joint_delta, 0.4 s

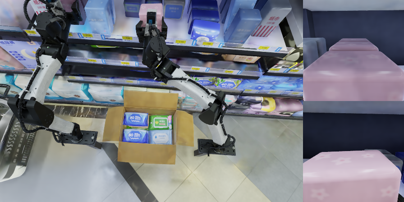R joints 59 124 131 12 57 -18, 412 5 493, 98 0 18, 0 -100 2, 74. L joints -5 86 86 11 -5 1, 485 371 496, 98 0 18, 0 -100 0, 74. Camera -149 -21 966, 39 1 -92, 7 -100 2

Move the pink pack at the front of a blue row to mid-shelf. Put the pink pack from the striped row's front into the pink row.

R500490484508501499519 L500498501490499499520
